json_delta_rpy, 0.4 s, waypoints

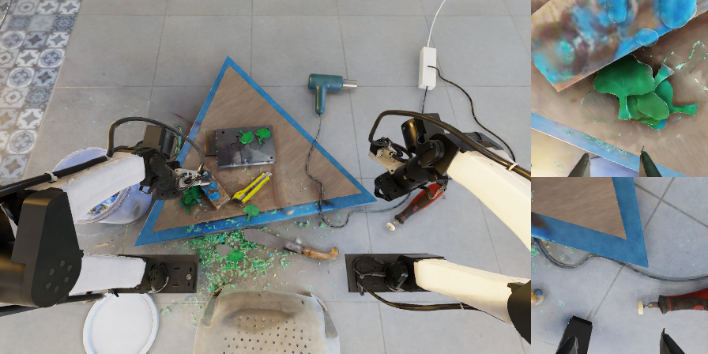R 220 -302 144, -1 0 -100, 44 -90 -1, 51. L 250 286 71, 6 1 -100, -99 -14 -6, 30. Camera 53 28 755, 31 -1 -95, -1 -100 0

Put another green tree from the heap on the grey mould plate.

{"right": {"rotation": {"roll": -0.1, "pitch": -0.1, "yaw": 0.0}, "grip": 0.56}, "left": {"position": {"x": -3.6, "y": 0.2, "z": -49.3}, "rotation": {"roll": 0.2, "pitch": 5.4, "yaw": -0.1}, "grip": 0.25}}
